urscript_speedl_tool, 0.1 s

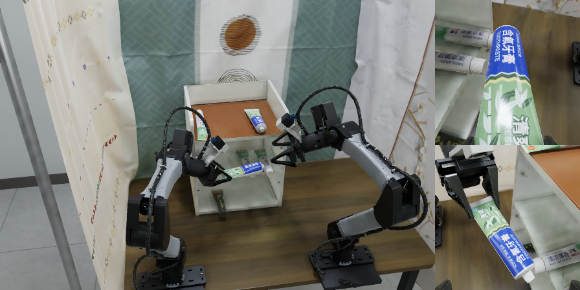R 173 743 1086, -90 41 15, 15 -5 99, 87. L 15 813 1065, 81 48 33, 40 -6 -91, 49. Camera 1061, -1 55 83, 100 1 0

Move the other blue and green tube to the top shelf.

speedl(in_tool([-0.023, -0.019, 0.003, 0.18, 0.02, -0.13]), a=5) # right
rq_move(16) # right
speedl(in_tool([-0.014, 0.016, -0.016, -0.15, 0.05, 0.06]), a=5) # left
rq_move(239) # left
